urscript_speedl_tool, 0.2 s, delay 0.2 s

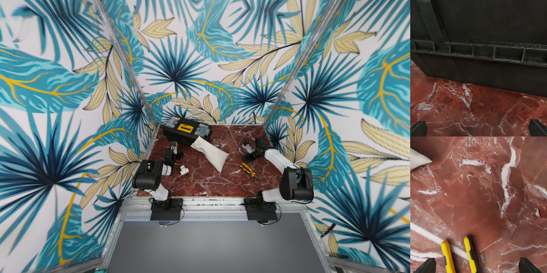R 332 802 428, -20 93 32, 87 2 49, 78. L -230 802 505, 3 37 93, 99 9 -7, 92. Camera 891, 0 78 62, 100 0 0

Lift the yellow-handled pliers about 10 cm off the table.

speedl(in_tool([-0.006, -0.030, 0.028, 0.00, -0.45, -0.26]), a=5) # right
rq_move(46) # right
speedl(in_tool([0.000, 0.000, 0.000, 0.00, 0.00, 0.00]), a=5) # left
rq_move(0) # left
